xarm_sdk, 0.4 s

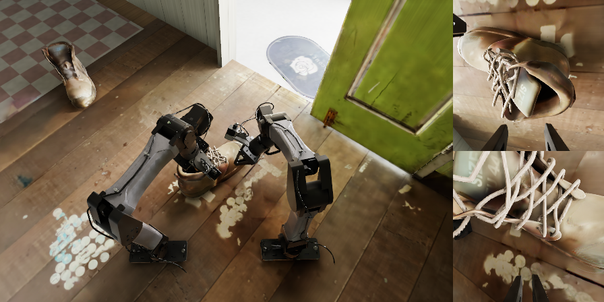R 284 -56 154, -11 64 -76, 83 -36 -43, 12. L 247 86 247, 23 -3 -97, -70 69 -19, 39. Camera -173 -31 1008, 51 1 -86, -1 -100 -3
right.set_servo_cartesian([284.0, -56.3, 153.6, -150.3, -29.3, 50.7])
right.set_gripper_position(114)
left.set_servo_cartesian([246.6, 85.8, 247.4, -169.1, 7.6, -132.9])
left.set_gripper_position(363)

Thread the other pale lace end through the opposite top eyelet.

right.set_servo_cartesian([283.7, -56.2, 153.8, -150.3, -29.3, 50.7])
right.set_gripper_position(109)
left.set_servo_cartesian([244.5, 85.7, 247.5, -169.5, 7.1, -133.4])
left.set_gripper_position(368)
